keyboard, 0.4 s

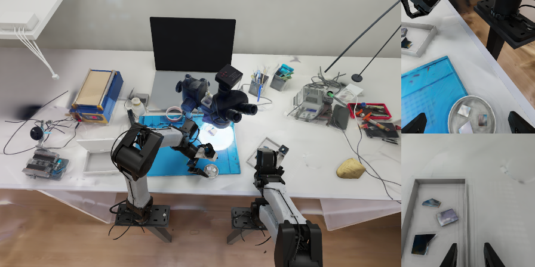R 326 874 380, 51 66 55, 74 -1 -67, 32. L 52 871 370, 75 57 -34, -44 4 -90, 93. Camera 928, 1 85 52, 100 -1 0

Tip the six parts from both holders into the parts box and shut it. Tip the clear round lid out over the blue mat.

R> f25 s3 k1 L> f20 s3 k1
